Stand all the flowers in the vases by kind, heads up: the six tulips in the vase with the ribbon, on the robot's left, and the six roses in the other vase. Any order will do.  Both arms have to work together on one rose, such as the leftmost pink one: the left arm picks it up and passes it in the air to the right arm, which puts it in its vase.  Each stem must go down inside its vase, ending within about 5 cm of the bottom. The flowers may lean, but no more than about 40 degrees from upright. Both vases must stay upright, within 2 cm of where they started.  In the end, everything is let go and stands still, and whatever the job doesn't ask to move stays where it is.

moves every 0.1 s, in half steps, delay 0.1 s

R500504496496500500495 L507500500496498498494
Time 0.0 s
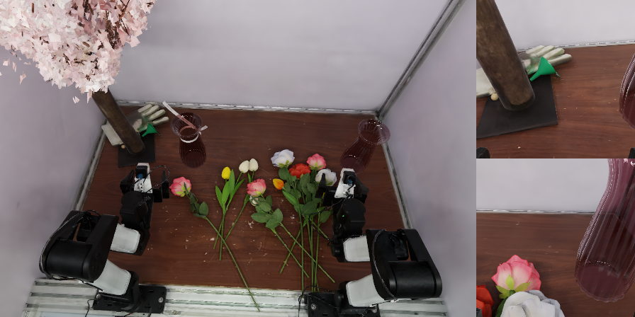C558 R586709368516518597599493485094 L429712371491520598599512507095

R499508494492502502495 L513498502492496498494
R498516485481504507482 L530494503482492492480
R497520476473504509485 L536486506477486488482
R498528469465508511474 L545490506466480485470
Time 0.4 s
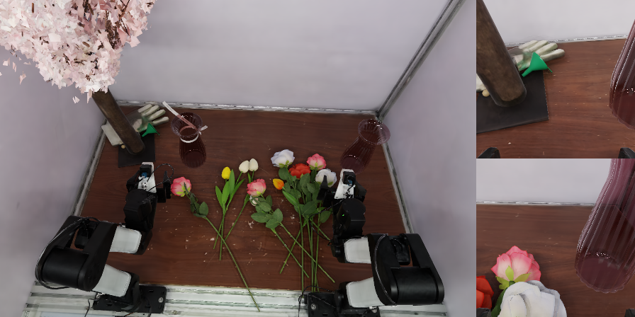C558 R586710367516524596599493485079 L434710371492524597599511505077

R496542465456508512482 L541512499454474485479
R496554465447510513473 L540528485445470486473
R498558462444510515482 L538534473442468488483
R495552461445510514476 L537536448444468489485
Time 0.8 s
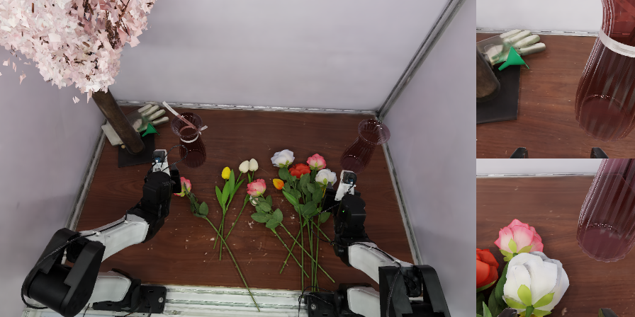C558 R585714363516541590599496484045 L446706374491539592600502509040

R494546459449510512485 L535536430450468490493
R493536465458508508492 L518540429457472495500
R492518470463508508494 L513538425462474499500
R490504476466508509494 L515532424465474500500
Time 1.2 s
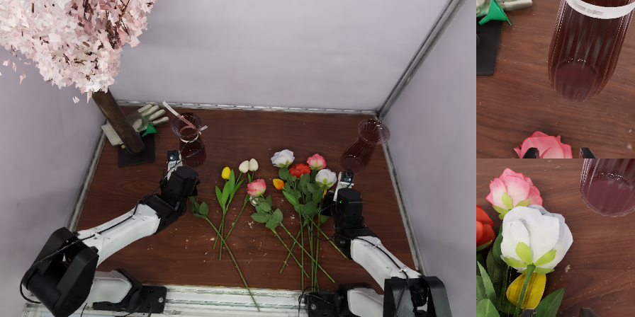C558 R584721358516562577598498482025 L457708367488558580599497516029

R488490479467508508500 L525524420468474498500
R491490485478508506500 L512516442477478500500
R488492479475508505500 L507514440478478502500
R485490479471508506500 L511514436478478502500
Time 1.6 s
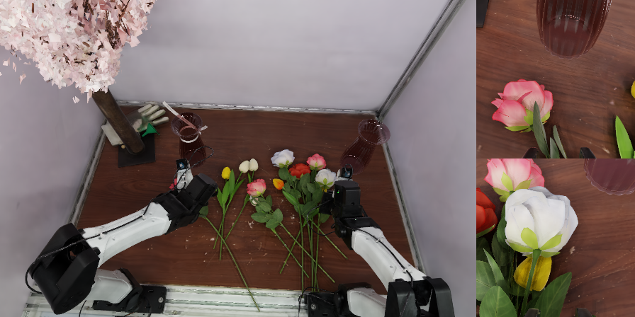C558 R582720356515572567598499479021 L464711357487570570597496522029

R481478483469508507500 L529512427475478501500
R488482488477506504500 L514508445482482501500
R489492478473506505500 L509510444480480502500
R486496473468506505500 L513512436477480500500
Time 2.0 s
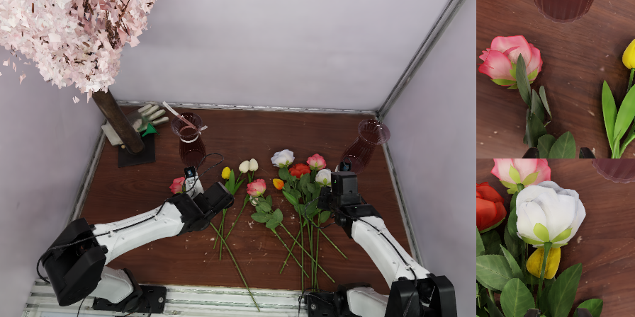C558 R579717355514580559597500477021 L472713349486577563596495528029

R478486478465506507500 L533510427473482497500
R481486483474504506500 L521508441478486499500
R483490480474504506500 L515510440478484502500
R484494472471504506500 L517512434473482502500
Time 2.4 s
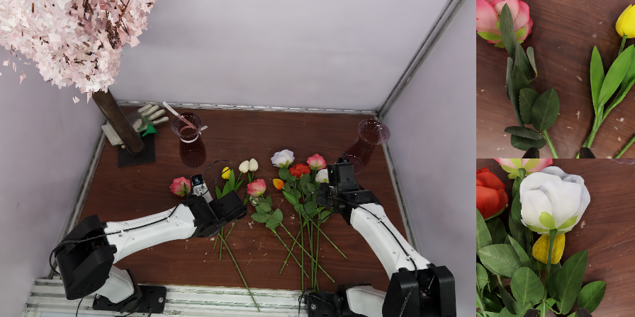C558 R577715354513587548597500475021 L479714340487583555594493533029

R480486477469504507500 L532512425472482500500
R483486482478502506500 L518510440478486502500
R487490482482502506500 L513510436476484503500
R489496478483502503500 L516510433474484504500
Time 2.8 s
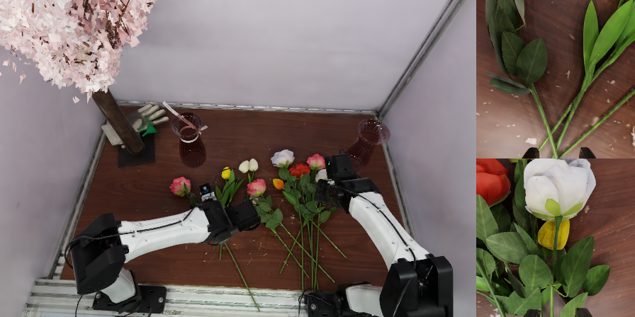C558 R575713353511592539596500473021 L487716332488588545592493538029

R488494484483502503500 L529508427473484502500
R489492490488502503500 L517508439477488504500
R492492491492500502500 L508506447478486506500
R495494491 L502506452481488507500
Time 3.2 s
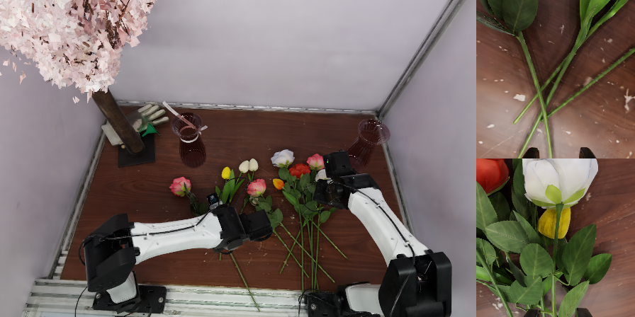C558 R574713352510594533596499472021 L494717323490593536590493542029

R496494493 L505506453481488507500
R495494496 L501506455483490507500
R495492496 L496504463485492509500
R496492498 L492502470487492510500
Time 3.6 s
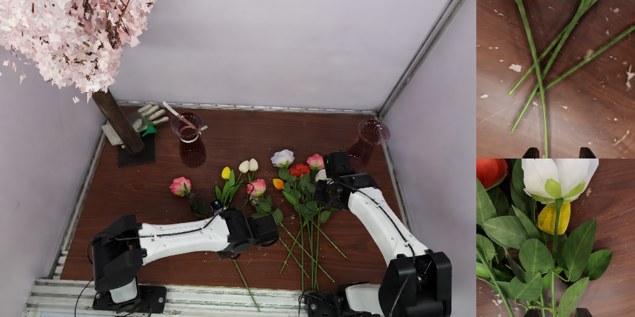C558 R574713351510594532596499472021 L498718318492596528588494546029

R497494499 L489502474490494511500
L487502475490494511500
L488502477490496511500
L488500477490496511500
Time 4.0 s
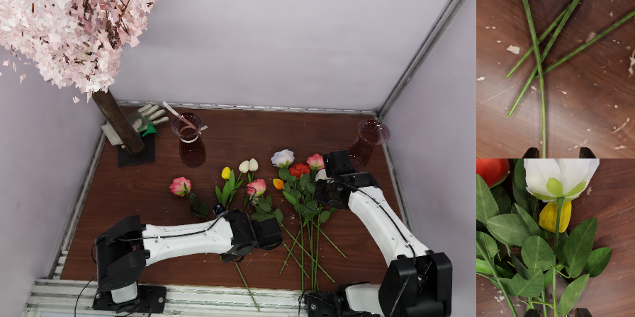C558 R574712351510595531596499472021 L501718315493597524587494548029

L488500479493496511500
L483500482493496511500
L478500487494496513500
L476500491496498514500
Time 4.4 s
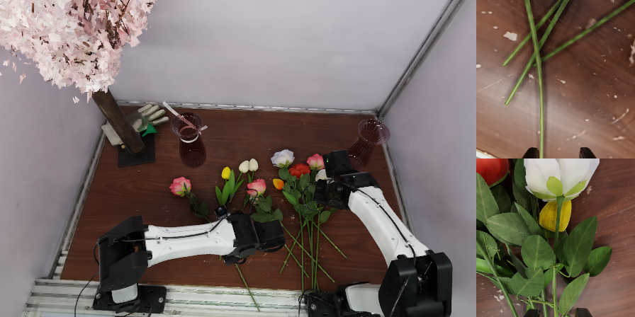C558 R574712351510595531596499472021 L502719313494597522587494549029

L477500493496498514500
L477500493496498514500
L477500493496498514500
L478500494497498511500
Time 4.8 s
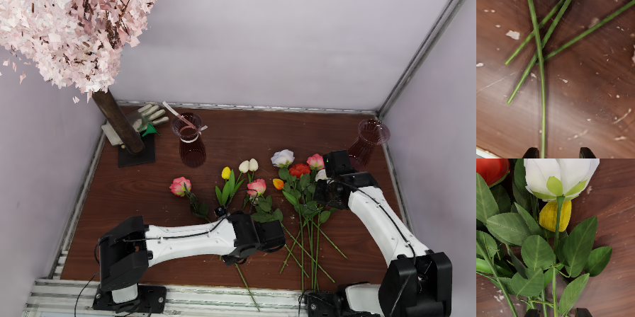C558 R574712351510595531596499472021 L502719312492597521587496550029

L483498494498500508500
L489498497499500505500
L493498500
hold
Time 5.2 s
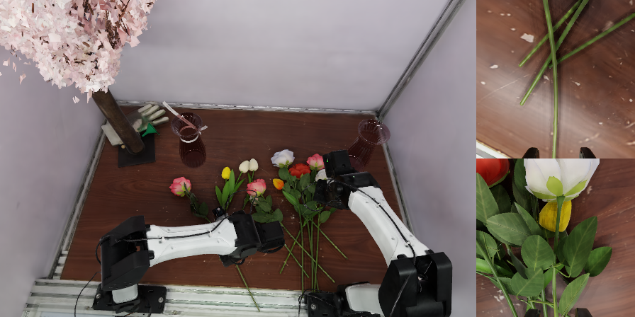C558 R574712351510595531596499472021 L499719312488597520586500550029

hold
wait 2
R498512501 L500512504496500498500
R497522499500502500500 L499522505492500495500
R496546500 L495550508482500490500
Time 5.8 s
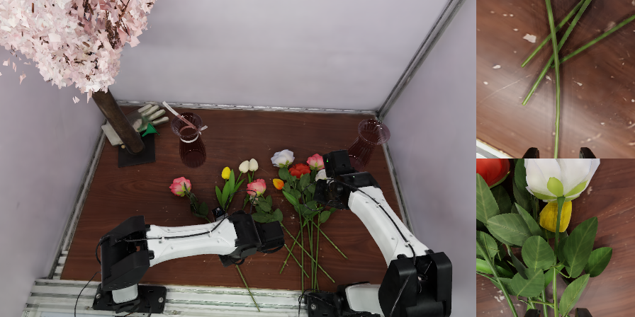C558 R574712351510594531596499472021 L499719312488597520586501550029

R497570495499506498500 L489578513475500485500
R502580499 L492590514474502483500
R505576509 L504590511476504479500
R511564522 L517576506484506481500
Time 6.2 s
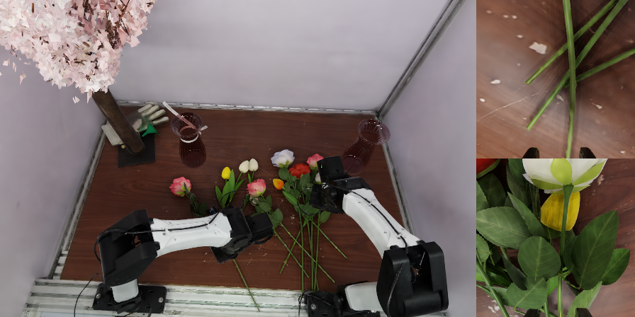C558 R572721351509595529596499471021 L495729314490599508585504553029

R513562522 L521566504491506485500
R515556521 L521546504497506488500
R515552517 L515532505498504489500
R514540512 L509520504500502493500
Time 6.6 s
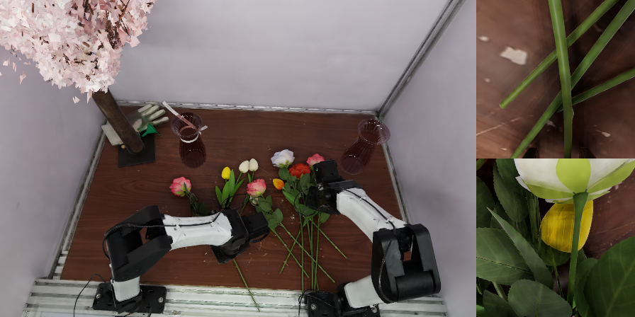C558 R572730354509595530596500471021 L496738314495600503586503551029

R513530506 L504514502
R512518500 L501512502
R513514495 L497512499
R513514490 L496512500499502498470
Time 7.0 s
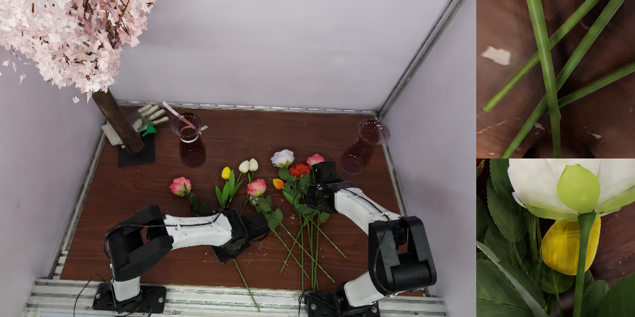C558 R572733356509594532595501470021 L498739314497600504586500551029

R514514489 L496512500497502499470
R513514487 L497508499497502499489
R513516487 L498506501
R511512487 L498506501
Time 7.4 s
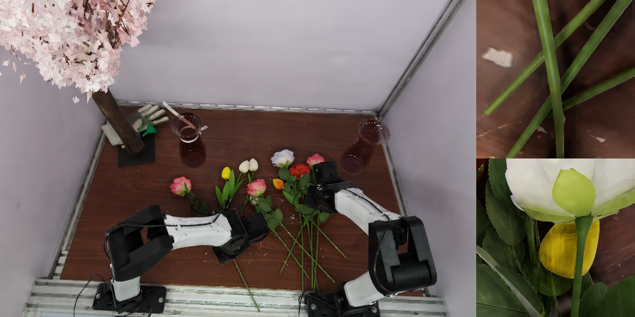C558 R573734356509594532595501470021 L497739314497600504586500551000

R508508493 L498506501
R505502497499500498479 L498506501
R505502497499500498479 L498504501
R503502498499500498494 L498504501
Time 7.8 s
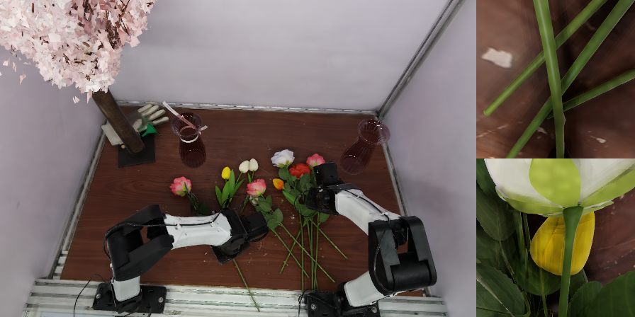C558 R574735355510594531596500471004 L497740314498600503586500551000

L498504501
L498504501
L498504501
L498492504
L495478508
R499488503 L492448510
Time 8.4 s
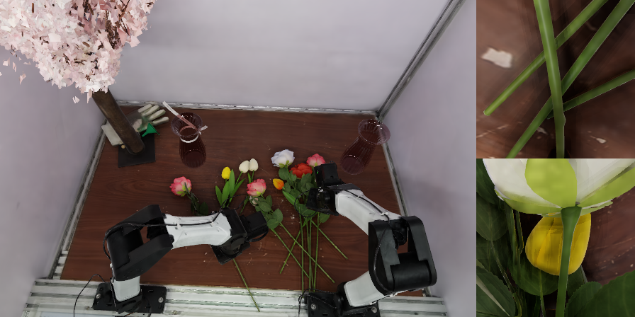C558 R574735355510594531596499471000 L497740314498600502586501551000

R500476504 L488420514504504500500
R501472506 L489412513506504499500
R504438514 L492382502515508494500
R506404522505500501500 L488366491522512494500
